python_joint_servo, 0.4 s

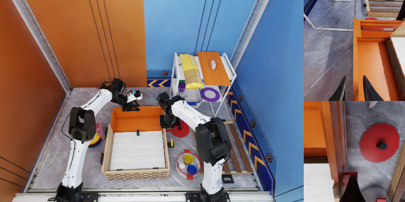R joints 27 110 88 -62 3 24, 347 -142 102, 12 0 -99, 3 -100 1, 0. L joints -16 142 126 -55 48 64, 486 37 105, 1 -76 -65, -100 -3 1, 29. Camera -140 -52 891, 65 0 -76, -1 -100 -1
right.servo_j([0.463, 1.914, 1.530, -1.081, 0.047, 0.424])
right.gripper.move(0.000)
left.servo_j([-0.286, 2.484, 2.201, -0.960, 0.832, 1.111])
left.gripper.move(0.029)

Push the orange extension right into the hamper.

right.servo_j([0.472, 1.931, 1.485, -1.050, 0.041, 0.433])
left.servo_j([-0.286, 2.482, 2.196, -0.957, 0.832, 1.111])
left.gripper.move(0.028)
